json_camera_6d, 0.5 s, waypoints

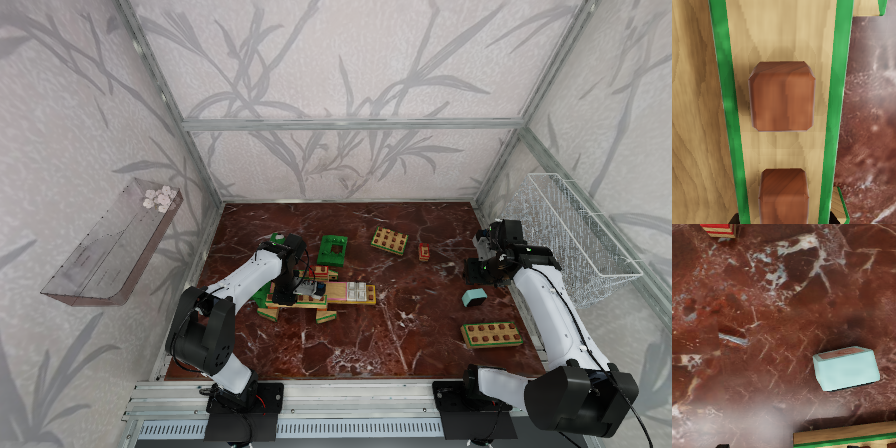R 395 149 781, 4 33 94, 100 6 -6, 52. L -143 233 855, 1 65 76, -5 76 -64, 31. Camera 886, -1 -64 -77
{"right": {"position": [0.395, 0.149, 0.781], "rotation": [0.074, -0.944, 0.322, 0.996, 0.057, -0.062], "gripper": 0.052}, "left": {"position": [-0.143, 0.233, 0.855], "rotation": [0.999, 0.028, -0.042, -0.048, 0.764, -0.644], "gripper": 0.031}}

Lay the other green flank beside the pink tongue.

{"right": {"position": [0.395, 0.149, 0.781], "rotation": [0.074, -0.944, 0.322, 0.996, 0.057, -0.062], "gripper": 0.052}, "left": {"position": [-0.143, 0.236, 0.863], "rotation": [0.999, 0.031, -0.039, -0.049, 0.766, -0.641], "gripper": 0.000}}
